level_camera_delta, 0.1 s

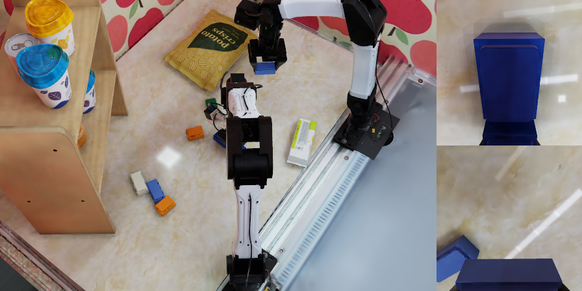R 149 1086 965, 0 100 -1, 100 0 6, 63. L 59 1145 714, 1 100 -1, 69 0 72, 31. Camera 1170, 0 85 53, 100 -1 0

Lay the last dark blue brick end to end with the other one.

R500500500500500500488 L496507504499500500488
